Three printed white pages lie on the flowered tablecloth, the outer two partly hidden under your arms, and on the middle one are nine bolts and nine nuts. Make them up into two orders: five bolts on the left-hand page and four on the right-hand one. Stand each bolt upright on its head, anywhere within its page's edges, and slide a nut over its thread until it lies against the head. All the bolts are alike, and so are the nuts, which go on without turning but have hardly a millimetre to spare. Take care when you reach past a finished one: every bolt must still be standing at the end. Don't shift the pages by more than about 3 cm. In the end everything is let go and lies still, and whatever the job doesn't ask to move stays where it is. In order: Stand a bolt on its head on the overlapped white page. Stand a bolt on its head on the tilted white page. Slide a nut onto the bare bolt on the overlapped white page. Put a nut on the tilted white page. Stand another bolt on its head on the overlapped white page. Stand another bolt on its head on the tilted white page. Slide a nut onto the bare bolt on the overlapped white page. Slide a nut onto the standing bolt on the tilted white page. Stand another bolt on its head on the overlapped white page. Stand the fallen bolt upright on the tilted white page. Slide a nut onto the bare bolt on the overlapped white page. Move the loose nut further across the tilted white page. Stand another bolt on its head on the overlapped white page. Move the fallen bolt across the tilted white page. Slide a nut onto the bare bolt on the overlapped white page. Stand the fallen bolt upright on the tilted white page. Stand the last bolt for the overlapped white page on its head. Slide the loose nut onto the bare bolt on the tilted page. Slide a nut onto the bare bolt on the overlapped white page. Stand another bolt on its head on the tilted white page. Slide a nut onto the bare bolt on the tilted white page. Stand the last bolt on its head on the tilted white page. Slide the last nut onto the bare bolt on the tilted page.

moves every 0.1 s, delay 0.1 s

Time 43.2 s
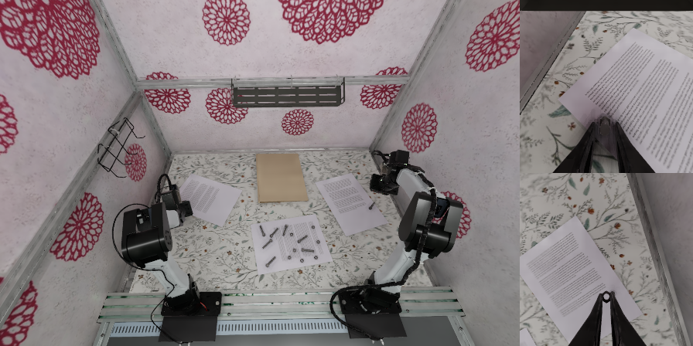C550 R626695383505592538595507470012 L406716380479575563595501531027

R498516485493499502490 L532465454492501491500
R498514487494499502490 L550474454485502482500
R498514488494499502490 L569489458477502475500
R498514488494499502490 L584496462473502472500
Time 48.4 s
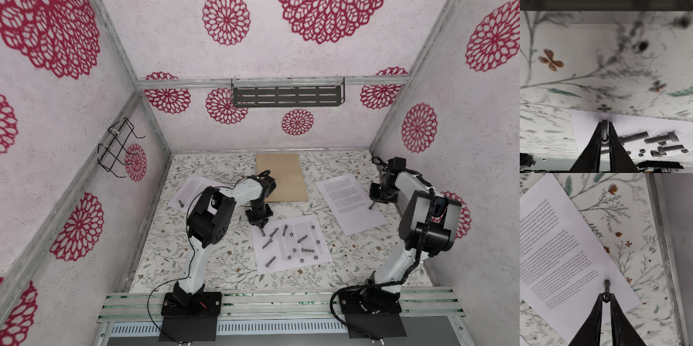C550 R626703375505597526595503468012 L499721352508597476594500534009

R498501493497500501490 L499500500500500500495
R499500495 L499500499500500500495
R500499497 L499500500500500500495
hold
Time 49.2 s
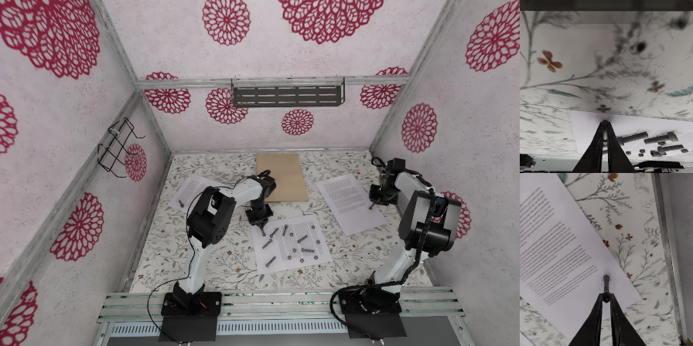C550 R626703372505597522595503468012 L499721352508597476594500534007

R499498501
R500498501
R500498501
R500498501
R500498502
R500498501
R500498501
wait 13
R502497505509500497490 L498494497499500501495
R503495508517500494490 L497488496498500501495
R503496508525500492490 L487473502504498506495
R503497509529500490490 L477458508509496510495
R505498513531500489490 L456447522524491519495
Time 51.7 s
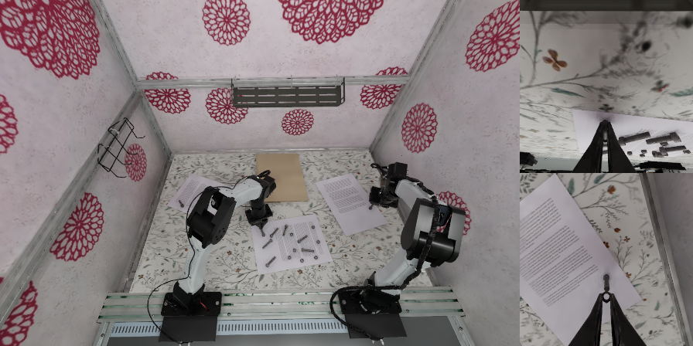C550 R625702371509593535595503469012 L497720352506597477594503534007

R506497515533500488490 L440441535536486525495
R505500514530500490490 L426450540542482529495
R504502510527500491490 L421463542542479529495
R503507508518500494490 L421474542542477529495
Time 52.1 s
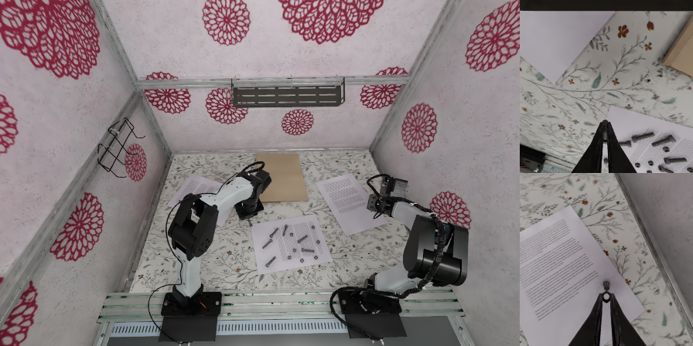C550 R625703371517579559595502469012 L480705359485599505589511545007

R502511505510500497490 L424476542542477528495
R502517504504500499490 L426473542544476528495
R502522504 L428470543545476528495
R501527502 L428470542545475528495
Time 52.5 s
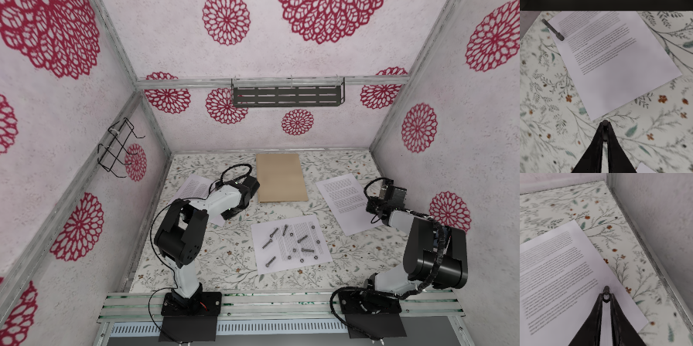C550 R626703373520570569595502470012 L455702367454584529573517566007

R500532498 L428470540545475529495
R498535493496500502490 L429473537544474529495
R498530495496500502490 L431478534543473529495
R500515500 L438489528535475527495
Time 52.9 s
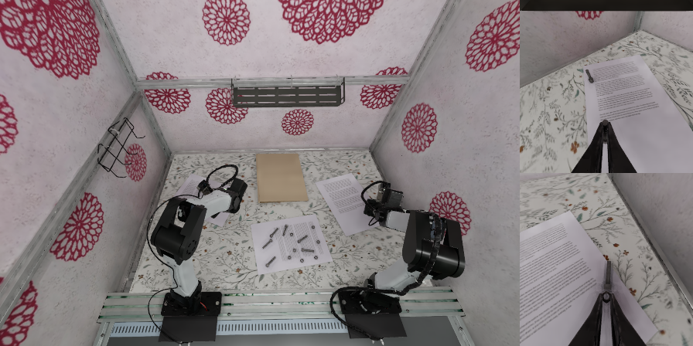C550 R626710373520572567595502470012 L431698375427556539552508585007

R501508503 L445494523530477525495
R501507503502500499517 L463498515520484519495
R501507502502500500517 L477502507511491513495
R501508501502500500514 L490500504505495509495
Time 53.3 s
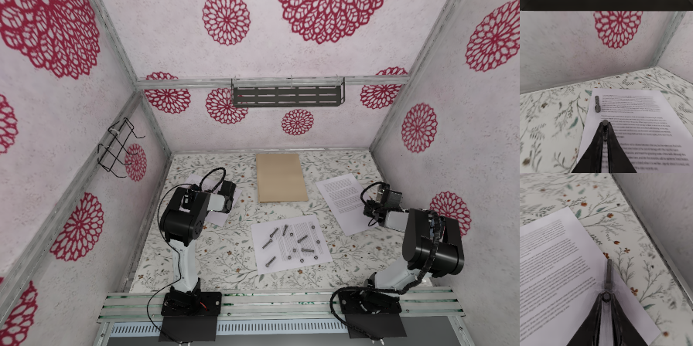C550 R626711373520572567595502470020 L415701379411533532533498594007

R500508501 L495500503503497507495
R498505494500500500500 L496501504501497506495
R496498488499500501500 L497501504500497506495
R489486470496500501500 L497500504500497506495
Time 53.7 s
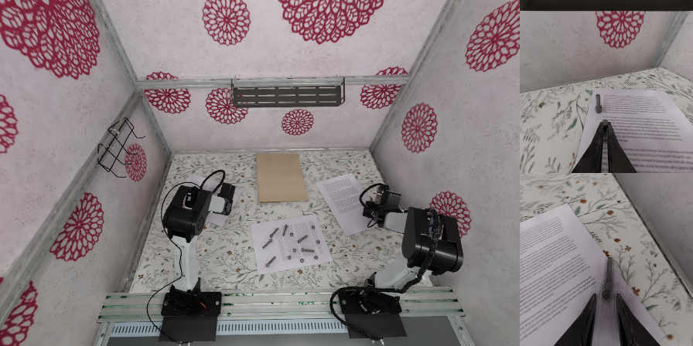C550 R625713372519572566595502470027 L414704379410530532533499595007

R483473455494501502500 L497499504501498506495
R464472448490504516500 L497499504501498504495
R446483447485506531500 L497499503500498504495
R427498449477511542500 L497499502500498503495
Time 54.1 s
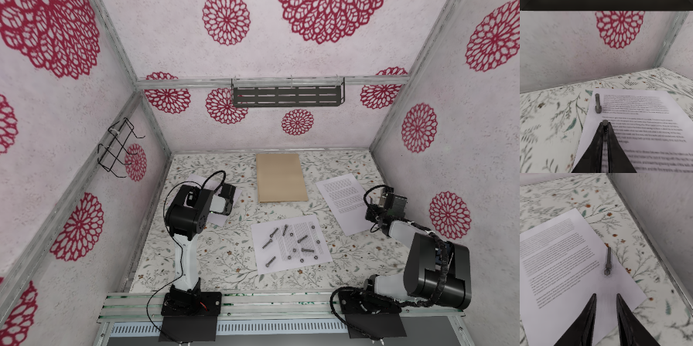C550 R620703362517573566595507468027 L414704379409528531532500595007

R414500453473515547500 L498499502500498503495
R410496460470519543500 L498499502500498503495
R412494462467522538500 L498498503501498503495
R416497463464524531500 L498498502
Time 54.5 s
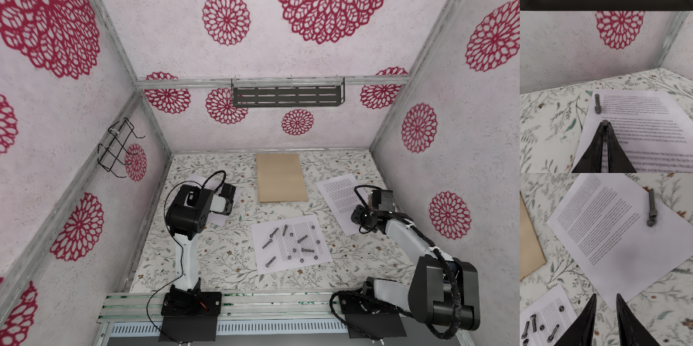C550 R594701352489586549583535457027 L414704380409527530532500595007

R419502464461526526500 L498498501
R421509464458526518500 L498499501
R422511466458525513500 L499499500
R433517471462521506500 L499499500
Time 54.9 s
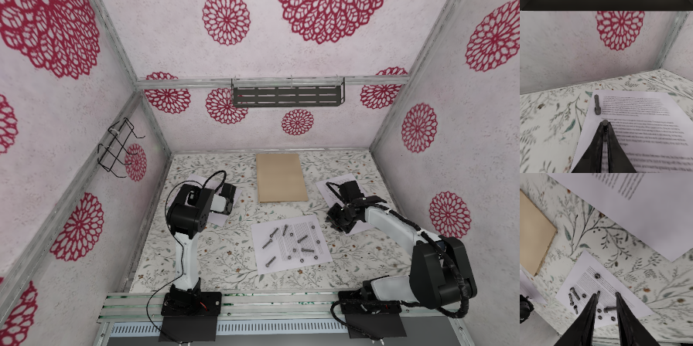C550 R565702344473594521566534434027 L413704380408526530531500595007

R445522475467518502500
R469521480476512499500
R487517484485507497500
R498507489491504498500
